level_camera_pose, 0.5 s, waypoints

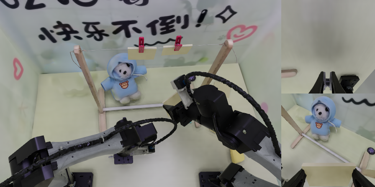R 114 619 255, -49 64 59, 79 4 61, 77. L -74 803 108, -15 99 -7, 7 -6 -100, 15. Camera 872, 0 91 41, 100 0 0
R528655314451564559579504561077 L482701277485599493507494400015

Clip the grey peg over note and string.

R528655314451564559579504561071 L486662281535592484507480402010
